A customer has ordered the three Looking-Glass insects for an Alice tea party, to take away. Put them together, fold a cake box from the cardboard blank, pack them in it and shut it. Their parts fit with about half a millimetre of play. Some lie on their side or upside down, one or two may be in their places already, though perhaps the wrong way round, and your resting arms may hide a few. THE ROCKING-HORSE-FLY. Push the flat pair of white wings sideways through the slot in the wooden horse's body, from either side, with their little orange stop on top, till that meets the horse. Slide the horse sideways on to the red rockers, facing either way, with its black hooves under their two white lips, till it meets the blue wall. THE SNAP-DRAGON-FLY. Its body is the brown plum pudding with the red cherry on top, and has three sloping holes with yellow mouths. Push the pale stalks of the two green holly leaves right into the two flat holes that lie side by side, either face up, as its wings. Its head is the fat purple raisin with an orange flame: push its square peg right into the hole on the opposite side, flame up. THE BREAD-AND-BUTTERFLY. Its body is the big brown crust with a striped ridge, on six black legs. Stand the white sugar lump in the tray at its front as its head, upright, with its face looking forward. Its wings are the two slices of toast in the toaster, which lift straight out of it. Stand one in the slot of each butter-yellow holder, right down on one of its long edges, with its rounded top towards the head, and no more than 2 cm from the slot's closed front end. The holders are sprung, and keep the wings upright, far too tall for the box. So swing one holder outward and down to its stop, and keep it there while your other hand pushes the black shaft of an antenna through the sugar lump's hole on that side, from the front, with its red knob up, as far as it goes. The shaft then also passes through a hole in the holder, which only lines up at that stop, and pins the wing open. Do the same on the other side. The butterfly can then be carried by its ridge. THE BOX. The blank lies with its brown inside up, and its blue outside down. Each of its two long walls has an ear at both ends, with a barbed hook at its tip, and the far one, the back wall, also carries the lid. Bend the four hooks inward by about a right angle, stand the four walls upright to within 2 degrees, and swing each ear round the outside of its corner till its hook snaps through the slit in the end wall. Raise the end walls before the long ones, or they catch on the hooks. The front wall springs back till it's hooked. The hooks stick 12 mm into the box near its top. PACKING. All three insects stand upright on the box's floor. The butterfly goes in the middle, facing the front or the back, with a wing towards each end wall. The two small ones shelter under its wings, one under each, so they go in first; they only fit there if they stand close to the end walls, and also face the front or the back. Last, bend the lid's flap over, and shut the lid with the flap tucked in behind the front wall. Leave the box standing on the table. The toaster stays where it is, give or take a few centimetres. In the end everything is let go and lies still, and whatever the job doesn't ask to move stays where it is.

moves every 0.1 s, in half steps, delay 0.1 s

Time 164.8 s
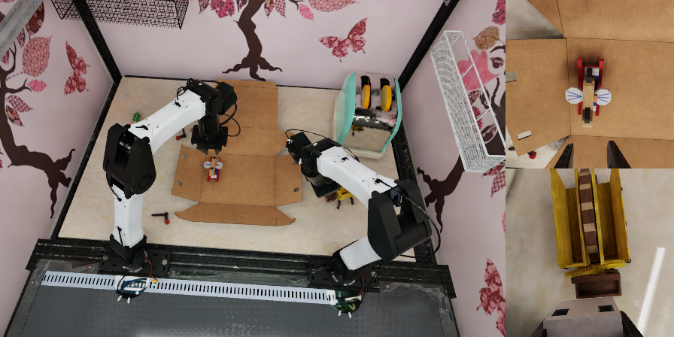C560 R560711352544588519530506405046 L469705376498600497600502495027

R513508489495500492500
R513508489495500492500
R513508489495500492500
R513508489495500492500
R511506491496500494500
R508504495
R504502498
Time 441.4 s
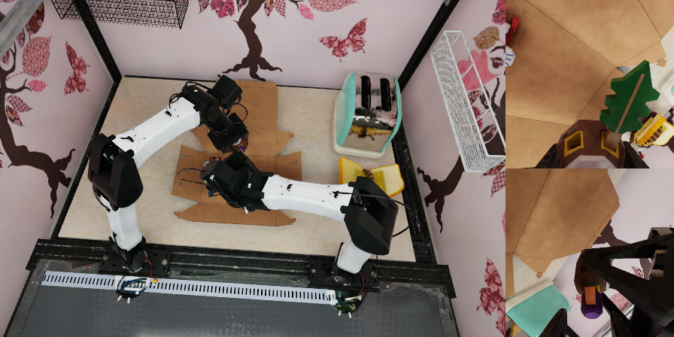C560 R492686365502542591438430534035 L492693377540591511577460550048

R500486502
R500486502
R500486502
R500486502
R500488502
R500492502
R502496500
hold
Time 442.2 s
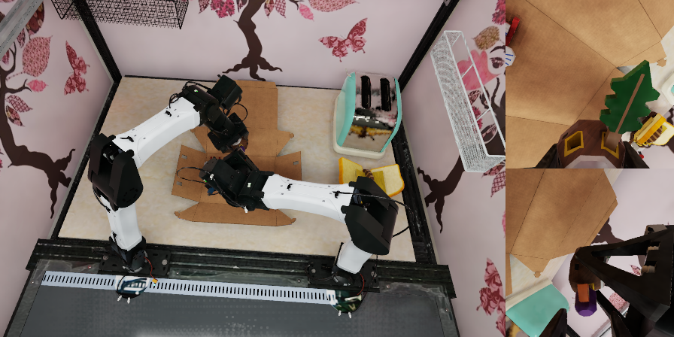C560 R492685365502541591438429534035 L492693377540591511577460550048

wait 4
R502500506504502500500
R503502510506502502500
R501504512506502502500
R501512512506502502500
R503520514506502502500
R505524512
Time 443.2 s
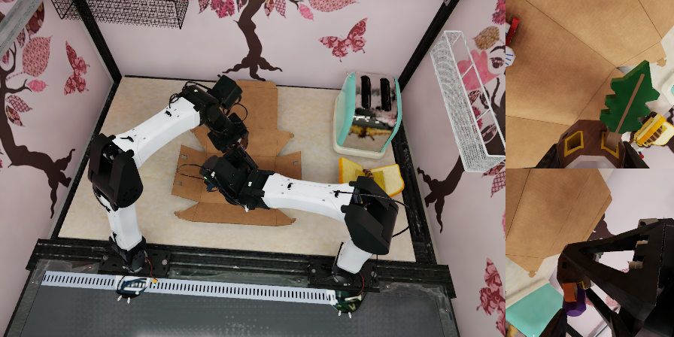C560 R492683367502538592440426532035 L492693377540591511577460550048

R503522508
R500518504
R500520500
R500522500
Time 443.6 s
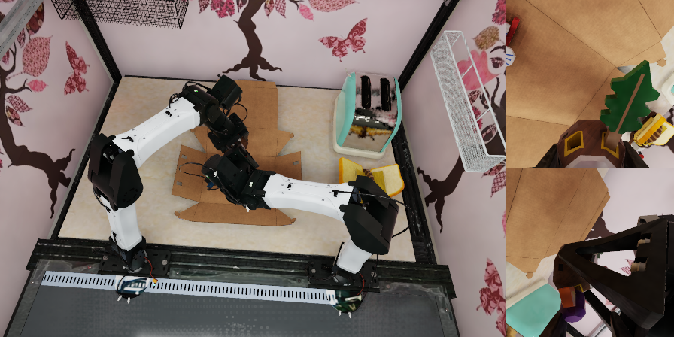C560 R492683368502536593442425531035 L492693377540591511577460550048

R502522498
R502524498
R502524498
R502524498
R502524498
R502524498
R502520498
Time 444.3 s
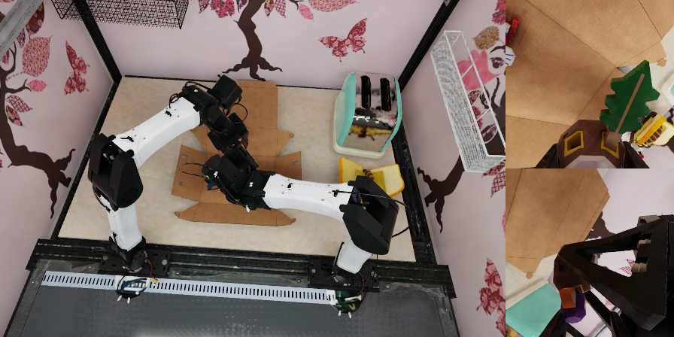C560 R492684368503536593442425531035 L492693377540591511577460550048

R500514500
R498508500
R498504500
R498504500
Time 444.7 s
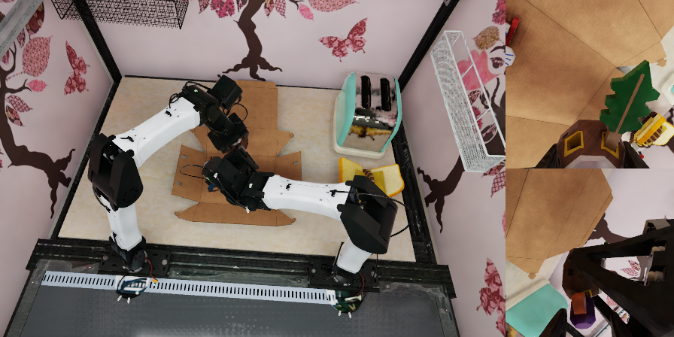C560 R493685368503537593441426531035 L492693377540591511577460550048

R500504500
hold
hold
hold
R500504500
R500504500
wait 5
R500500500500500500495
R500500500500500500495
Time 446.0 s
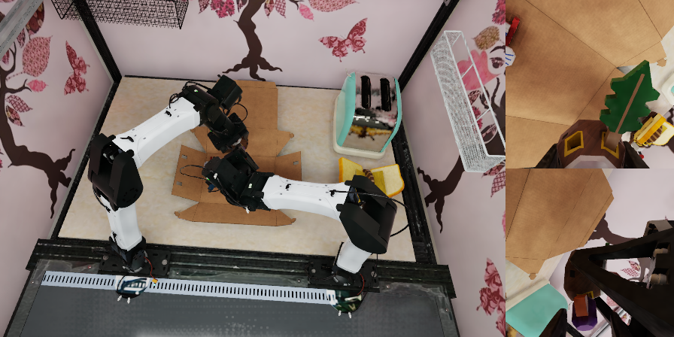C560 R493686368503537593440426531035 L492693377540591511577460550048

R500500500500500500494
R500500500500500500494
R500500500500500500494
R500500500500500500494
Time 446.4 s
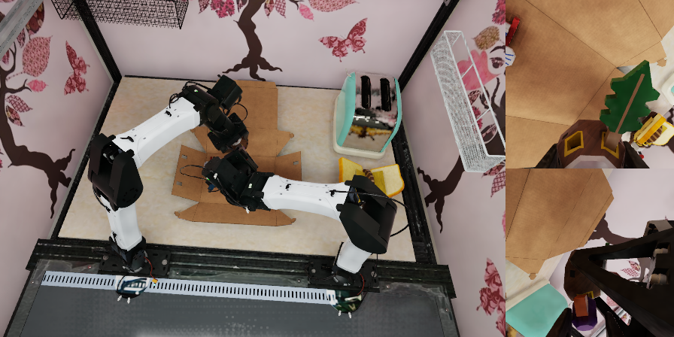C560 R493686368503537593440426531026 L492693377540591511577460550048

R500500500500500500494
R500500500500500500494
R500500500500500500494
R500500500500500500494
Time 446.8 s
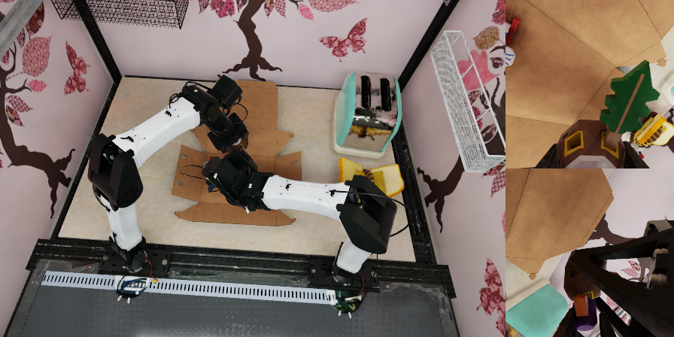C560 R493686368503537593440426531019 L492693377540591511577460550048

R500500500500500500494
R500500500500500500495
R500500500500500500495
R500500500500500500507
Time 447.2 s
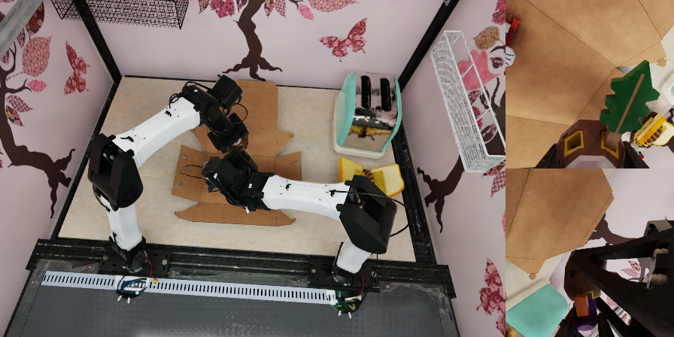C560 R493686368503537593440426531017 L492693377540591511577460550048

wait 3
R501494492
R503488484
R504482476
R510478471
